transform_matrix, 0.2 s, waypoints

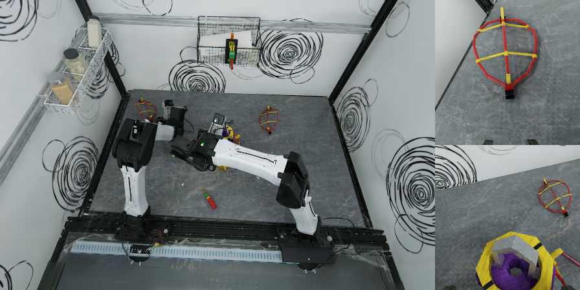R 291 29 252, 86 -25 -45, -30 -95 -5, 74. L 483 318 75, 62 63 -47, 40 -77 -50, 24. Camera -197 24 930, 55 1 -84, 4 -100 1
right matrix: 0.413 -0.301 0.860 0.291 -0.173 -0.953 -0.250 0.029 0.894 -0.046 -0.445 0.252; gripper: 0.074
left matrix: 0.675 0.398 0.622 0.483 -0.127 -0.768 0.628 0.318 0.727 -0.502 -0.468 0.075; gripper: 0.024

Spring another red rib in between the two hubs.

right matrix: 0.354 -0.315 0.880 0.305 -0.129 -0.949 -0.288 0.023 0.926 -0.012 -0.377 0.254; gripper: 0.075
left matrix: 0.637 0.458 0.620 0.496 -0.081 -0.760 0.645 0.326 0.766 -0.461 -0.447 0.065
